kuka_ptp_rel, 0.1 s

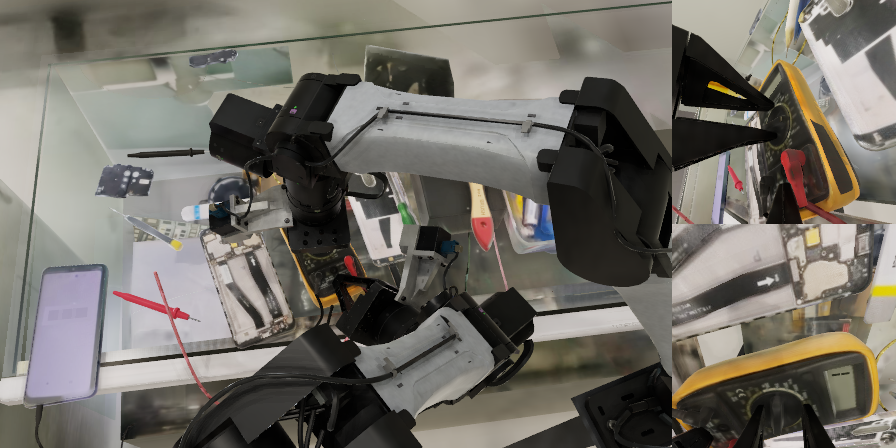R joints 45 131 109 -67 1 -32, 320 4 50, 3 0 -100, 97 -24 3, 28. L joints -73 129 81 -51 -64 -37, 252 -3 46, 84 32 -43, -20 -56 -80, 0. Camera 20 93 740, 40 -15 -90, -35 -94 0

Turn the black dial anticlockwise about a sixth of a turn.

R: PTP_REL {A1 0.03, A2 -0.35, A3 1.21, A4 -1.36, A5 0.05, A6 -0.07}
R: GRIP(28.1)
L: PTP_REL {A1 0.01, A2 -0.04, A3 -0.06, A4 0.04, A5 0.01, A6 0.02}
